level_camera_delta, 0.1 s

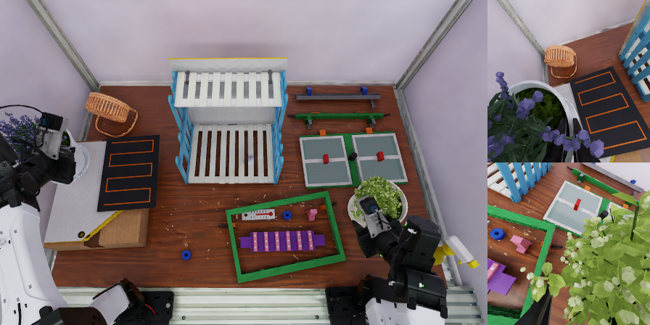R 308 760 188, -16 69 71, 90 -20 39, 43. L -419 610 319, 0 65 76, 96 22 -19, 9. Camera 875, -1 91 42, 100 1 0

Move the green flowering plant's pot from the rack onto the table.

R499468477489507509501 L500500500500500500491
